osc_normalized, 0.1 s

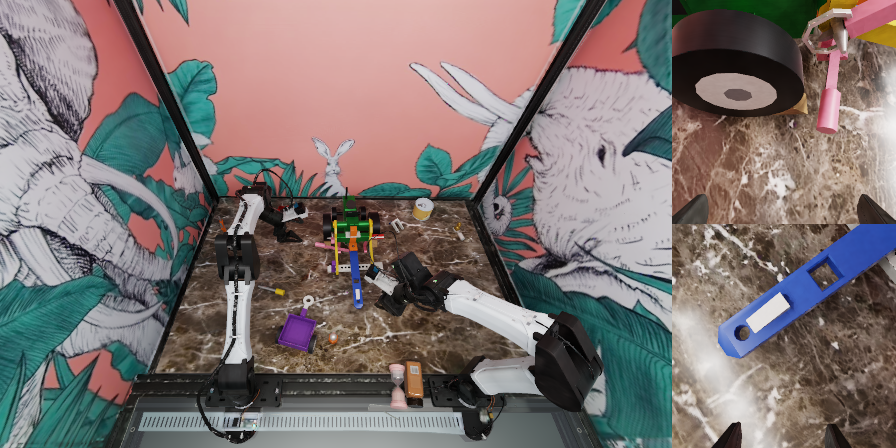R 232 -83 92, 24 43 -87, 83 -56 -4, 45. L 503 190 82, 2 -73 -68, -100 -2 -1, 84. Camera -118 71 880, 63 -2 -77, 0 -100 2

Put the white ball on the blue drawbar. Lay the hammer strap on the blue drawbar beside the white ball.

[-0.033, 0.053, -0.007, -0.025, 0.026, -0.005, -0.01, 0.024, 0.029, 0.000, -0.008, -0.007, 0.044, -0.84]
